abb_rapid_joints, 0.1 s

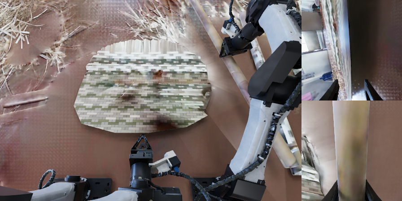R joints -14 144 137 -71 -6 -25, 522 -336 71, 21 6 -97, 21 -98 -2, 37. L joints -92 91 32 -34 -64 -3, 144 29 63, 90 -1 -44, -44 1 -90, 42. Camera 59 6 564, 43 -1 -90, -1 -100 1
T_ROB_R: MoveAbsJ [-13.7,144.3,136.6,-71.1,-6.4,-25.0], vmax, fine, tool0;
T_ROB_R: g_MoveTo 37.5;
T_ROB_L: MoveAbsJ [-92.2,90.9,32.0,-33.6,-63.8,-2.8], vmax, fine, tool0;
T_ROB_L: g_MoveTo 42.0;

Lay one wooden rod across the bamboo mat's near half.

T_ROB_R: MoveAbsJ [-13.5,142.9,135.4,-69.9,-5.9,-25.0], vmax, fine, tool0;
T_ROB_R: g_MoveTo 0.0;
T_ROB_L: MoveAbsJ [-92.2,90.9,31.8,-33.3,-63.7,-2.7], vmax, fine, tool0;
T_ROB_L: g_MoveTo 41.7;
